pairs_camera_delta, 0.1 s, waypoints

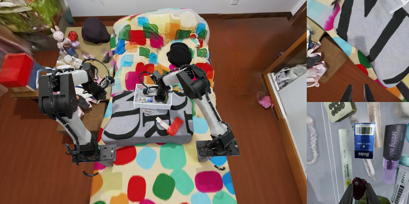R 32 -15 1102, -17 46 87, 9 -87 48, 19. L -297 -30 956, 16 37 92, 67 64 -37, 16. Camera 996, 0 -48 -88

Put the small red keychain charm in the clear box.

R: position x=-7 y=+4 z=-2 rotation rx=-0.4 ry=-1.0 rz=+0.7 grip=-13 | L: position x=+0 y=+1 z=+0 rotation rx=+0.0 ry=+0.3 rz=+0.3 grip=+1
